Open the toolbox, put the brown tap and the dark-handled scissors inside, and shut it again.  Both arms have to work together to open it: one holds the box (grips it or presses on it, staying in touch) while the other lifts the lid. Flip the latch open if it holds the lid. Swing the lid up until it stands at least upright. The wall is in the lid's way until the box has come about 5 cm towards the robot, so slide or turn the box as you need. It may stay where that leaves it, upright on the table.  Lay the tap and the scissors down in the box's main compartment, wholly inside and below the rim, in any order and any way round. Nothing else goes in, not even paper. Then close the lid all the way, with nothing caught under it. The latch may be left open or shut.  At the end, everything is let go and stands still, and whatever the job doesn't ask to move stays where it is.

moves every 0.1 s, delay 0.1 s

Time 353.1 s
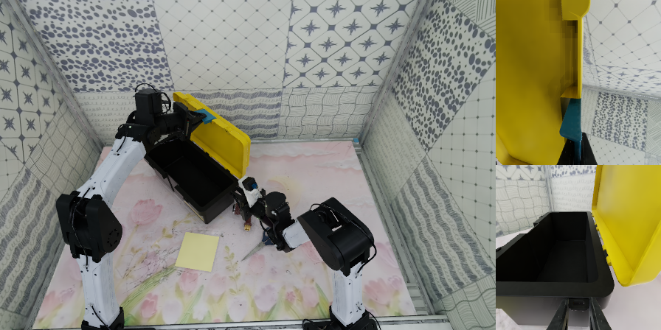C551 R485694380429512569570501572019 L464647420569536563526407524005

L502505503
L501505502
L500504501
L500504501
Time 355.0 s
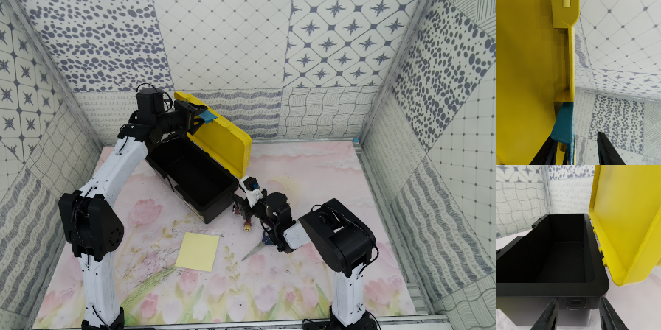C551 R487692379431511572572500569039 L464646422568533566524406523040

R534508485487528492500 L482473465503504501500
R530523479481531490500 L473458451506505500500
R525533475476532489500 L456455447508503500500
R524537475474534489500 L446458450509501500500
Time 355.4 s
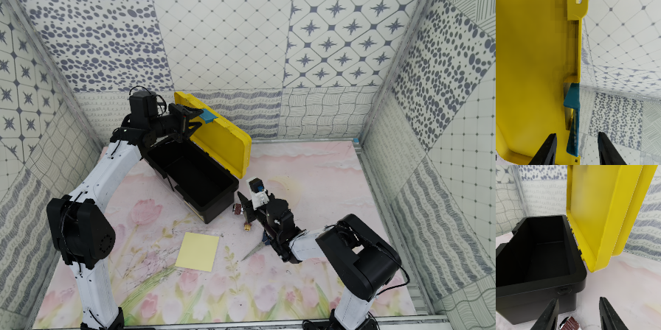C551 R494688374450517585586500550039 L459643415568533566523406523041

R520533475475532490500 L439479458507499500500
R516527476477531492500 L436499465504498500500
R514521478480528494500 L435513471502496500500
R514518477481527494500 L435515474502496499500
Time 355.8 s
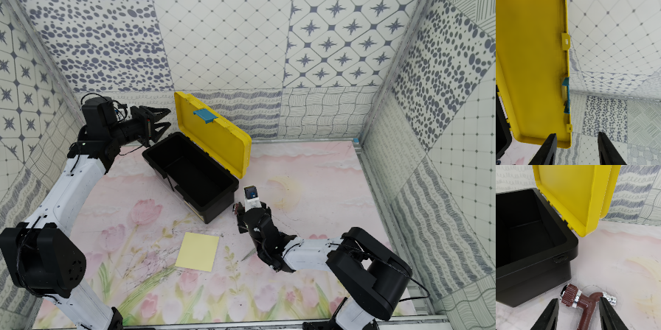C551 R495693367476537590597501525039 L437636405563526573518404519041

R516518477482526495500 L436512476504495499500
R516517477482525495500 L436508477505495499500
R517519477482524495500 L437509478503493499500
R518524476481523494500 L437512479501492499500
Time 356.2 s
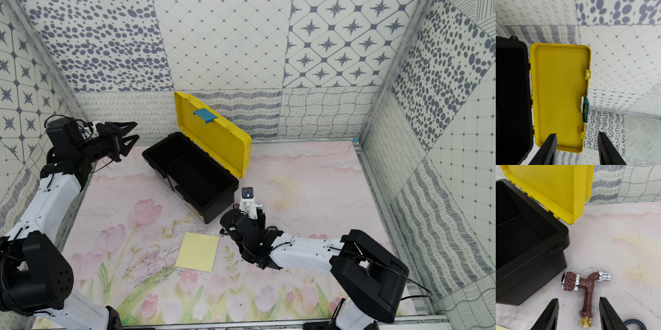C551 R494692362495548588600505503039 L411644401553524582513403521041

R520526473481523494500 L463507482500496500500
R521525472481524494500 L488501485
R522522470481526495500 L507495488501505500500
R522520469480527496500 L513495488500506500500
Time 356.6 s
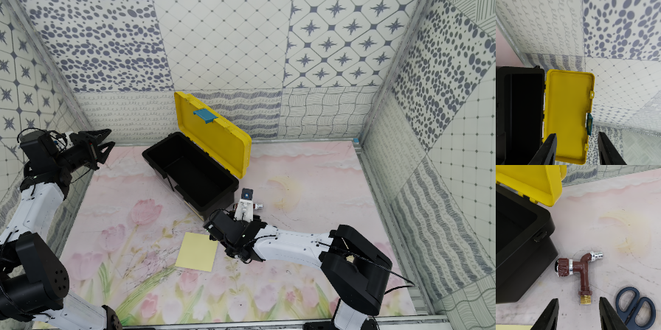C551 R495695358511560579598506481039 L395647399544523587510403521041

R524520464478531498500 L511497488500505500500
R526521458476534501500 L509498490499504500500
R526527454474536503500 L506501493498503500500
R527531450473537505500 L503504496
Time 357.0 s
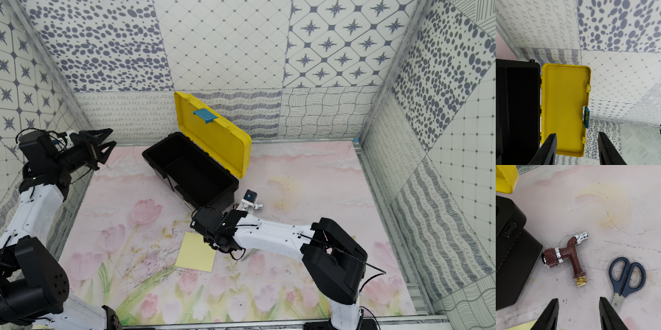C551 R495698353526572564588509454039 L398645396547522586510402519041

R529533458475534503500 L501505499
R531533468479530502500 L500503500
R527523477484521499500
R522514482487513497500
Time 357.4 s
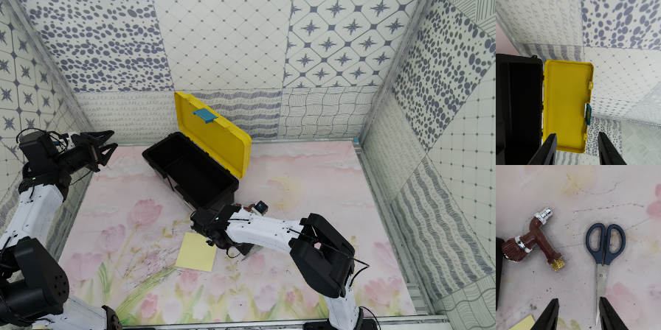C551 R498705346532584543570509429039 L398646395548523584510403521041

R518509481489506494500
R517508482490504492500
R517507482490502491500
R517507483490502491500
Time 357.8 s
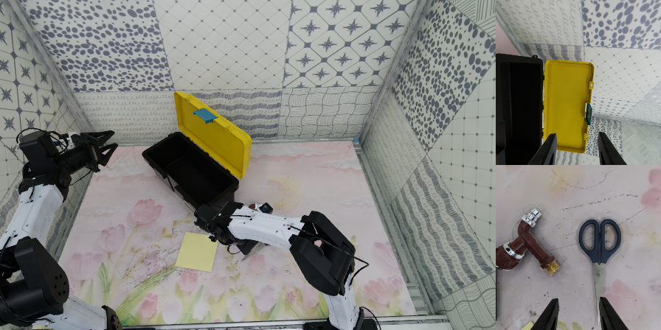C551 R499706346532587539565510424039 L398646395548523584511403521041

R516505485491501492500
R513503488493501493500
R510500491496500495500
R507499494497500496500
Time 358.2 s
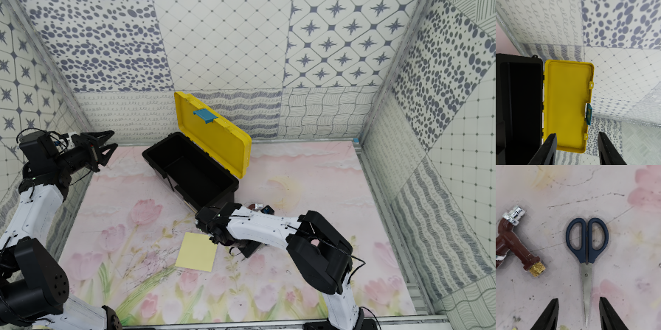C551 R502708343537587532564502423039 L398646395548523584511403521041

R505499497
R503499499
hold
hold
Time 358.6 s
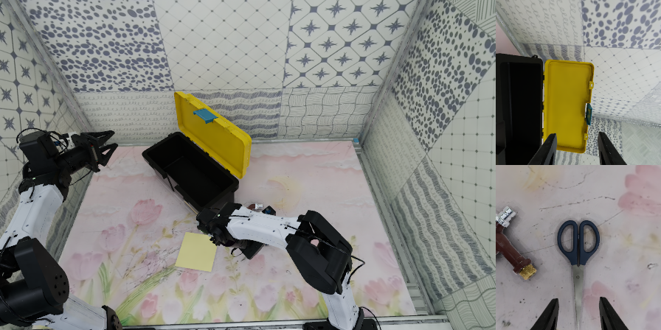C551 R504708342540587530563498423039 L398646395548523584511403521041

R498500501
R498500501
R499500502
R499500502
R499500501
R498500501
R498500501
R497507504502500501500
R495515506502500502500
R496527508502500502500
R499535508
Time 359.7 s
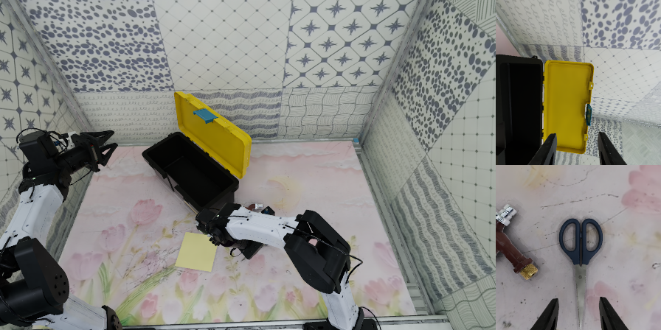C551 R503710342539587531563499423039 L398646396548523585511403521041

R506536506
R509532506
R509524505501500500500
R508519504
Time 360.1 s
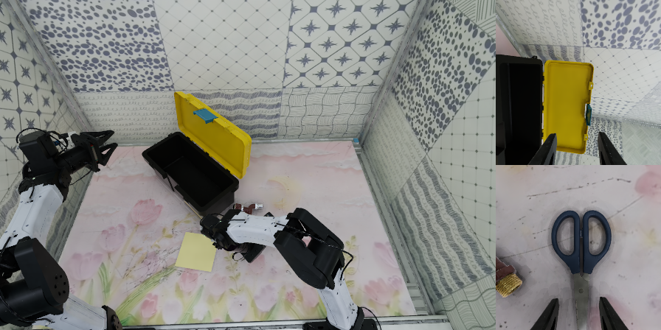C551 R504720343539587530563499422039 L398646396548523585511403521041

R506513503
R505508502
R504504502
R504503501
